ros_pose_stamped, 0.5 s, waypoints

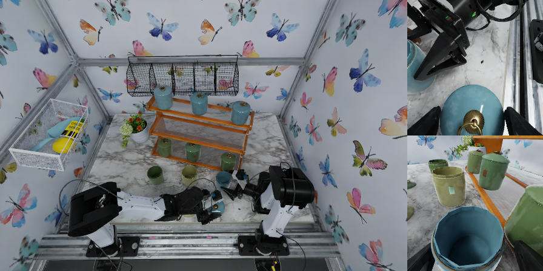R 264 -178 56, 50 84 -21, 86 -50 4, 89. L 138 -114 68, 20 -78 -60, -97 -25 0, 73. Camera -122 -59 872, 63 -1 -78, -1 -100 0
right_pose: {position: {x: 0.2640, y: -0.1777, z: 0.0563}, orientation: {x: -0.669, y: -0.399, z: -0.551, w: 0.299}}
right_gripper: {position: 0.0888}
left_pose: {position: {x: 0.1377, y: -0.1143, z: 0.0683}, orientation: {x: 0.706, y: -0.548, z: 0.354, w: 0.276}}
left_gripper: {position: 0.0730}

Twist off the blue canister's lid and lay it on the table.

right_pose: {position: {x: 0.2280, y: -0.2201, z: 0.0958}, orientation: {x: -0.678, y: -0.400, z: -0.525, w: 0.324}}
right_gripper: {position: 0.0892}
left_pose: {position: {x: 0.1469, y: -0.1513, z: 0.0346}, orientation: {x: 0.708, y: -0.547, z: 0.352, w: 0.276}}
left_gripper: {position: 0.0322}
